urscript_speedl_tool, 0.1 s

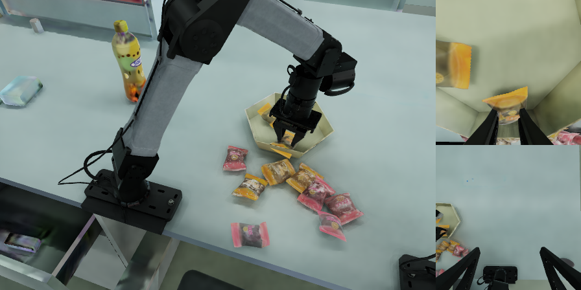R 533 244 401, 14 89 43, 95 0 -30, 95. L 163 528 499, -8 100 -3, 86 5 -50, 29. Camera 551, -1 73 68, 100 1 0

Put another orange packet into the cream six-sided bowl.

speedl(in_tool([0.000, 0.000, 0.000, 0.00, 0.00, 0.00]), a=5) # right
rq_move(0) # right
speedl(in_tool([-0.006, -0.004, 0.001, 0.03, -0.05, -0.01]), a=5) # left
rq_move(185) # left
